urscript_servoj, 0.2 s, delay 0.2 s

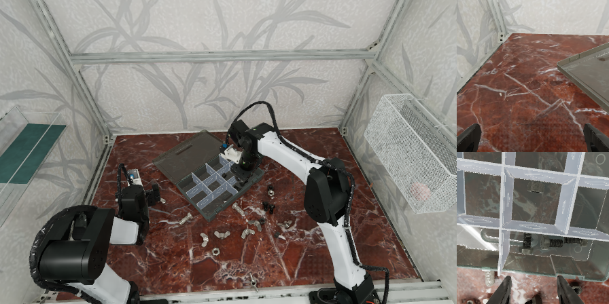R joints 33 129 118 -68 -1 -14, 403 -36 97, 14 14 -98, 73 -68 1, 41. L joints -3 92 21 50 -18 -2, 384 342 81, 90 27 -35, 27 -96 -7, 93. Camera -120 36 816, 67 -3 -74, -5 -100 0
servoj([0.5805, 2.2459, 2.0617, -1.1888, -0.0253, -0.2414]) # right
rq_move(142) # right
servoj([-0.0494, 1.6027, 0.3627, 0.8704, -0.3189, -0.0380]) # left
rq_move(0) # left

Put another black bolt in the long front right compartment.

servoj([0.5420, 2.0416, 1.7703, -1.1606, -0.0207, -0.4131]) # right
rq_move(113) # right
